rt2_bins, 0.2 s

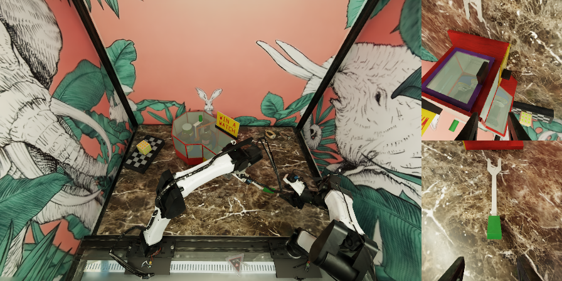R 214 -293 113, 48 58 -66, 76 -65 -1, 55. L 303 -11 199, 54 17 -82, -72 60 -34, 31. Camera -122 58 874, 65 0 -76, 1 -100 1

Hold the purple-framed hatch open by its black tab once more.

1 128 128 128 128 128 128 103 128 128 128 128 128 128 167
